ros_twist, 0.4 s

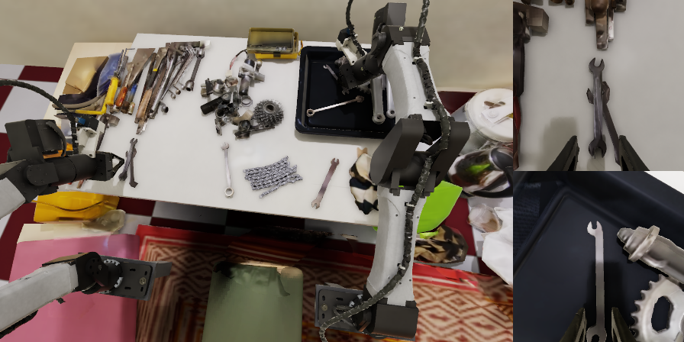R 608 -252 31, 38 26 -89, 53 -85 -2, 25. L 279 355 60, 49 -1 -87, 0 -100 1, 39. Camera 102 -84 618, 32 9 -94, 12 -99 -6

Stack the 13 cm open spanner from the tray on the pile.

right_twist: {linear: {x: 0.005, y: -0.004, z: -0.039}, angular: {x: -0.01, y: -0.02, z: -0.02}}
right_gripper: {position: 0.026}
left_twist: {linear: {x: 0.000, y: 0.000, z: 0.000}, angular: {x: 0.00, y: 0.00, z: 0.00}}
left_gripper: {position: 0.038}
